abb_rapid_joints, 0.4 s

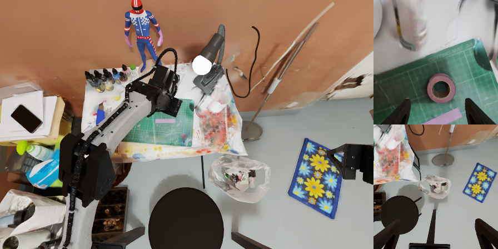R joints -12 77 98 -84 -7 -12, 277 -348 313, 47 3 -88, 3 -100 -1, 94. L joints -22 140 119 -46 0 0, 531 101 49, 38 -15 -91, -37 -93 0, 68. Camera 156 14 712, 41 2 -91, 5 -100 0
T_ROB_R: MoveAbsJ [-12.2,77.0,98.1,-83.9,-7.1,-11.9], vmax, fine, tool0;
T_ROB_R: g_MoveTo 94.0;
T_ROB_L: MoveAbsJ [-21.6,139.6,119.3,-45.5,-0.2,0.5], vmax, fine, tool0;
T_ROB_L: g_MoveTo 68.5;

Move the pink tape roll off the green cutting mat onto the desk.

T_ROB_L: MoveAbsJ [-22.0,140.1,120.4,-44.4,0.3,0.0], vmax, fine, tool0;
T_ROB_L: g_MoveTo 69.1;
